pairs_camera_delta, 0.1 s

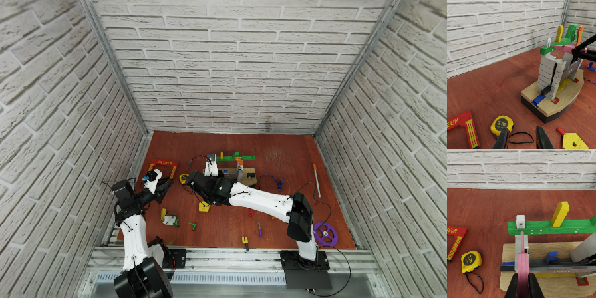R -52 96 800, -4 -37 93, 100 -3 4, 10. L -239 139 784, 63 -44 64, 76 51 -39, 26. Camera 915, 2 -62 -79

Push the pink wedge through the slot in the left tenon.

R: position x=-1 y=-2 z=+1 rotation rx=+0.0 ry=+0.0 rz=+0.1 grip=-10 | L: position x=+0 y=+0 z=+0
